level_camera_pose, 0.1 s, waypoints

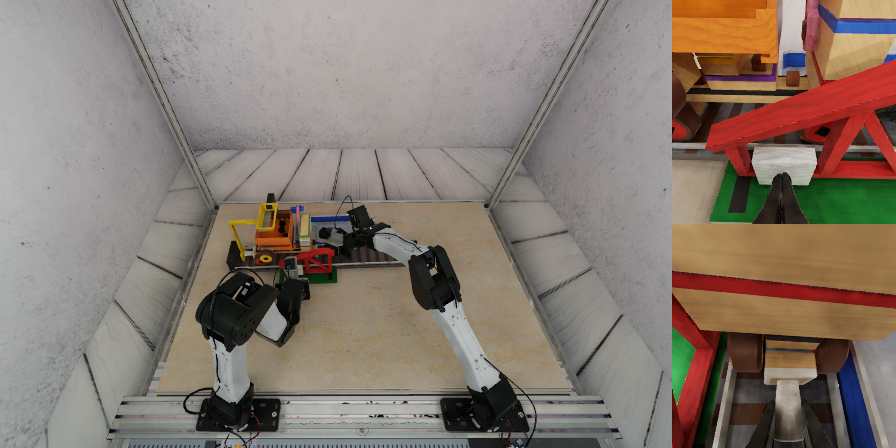R -49 843 610, -83 56 6, -4 -16 99, 17. L -142 832 511, -4 33 94, 100 -1 5, 0. Camera 880, -1 75 66, 100 1 0
R488711403417556506496484599017 L465708378496533594600499505000

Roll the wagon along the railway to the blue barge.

R493712402420560506497486599010 L465705381496530595600497505000
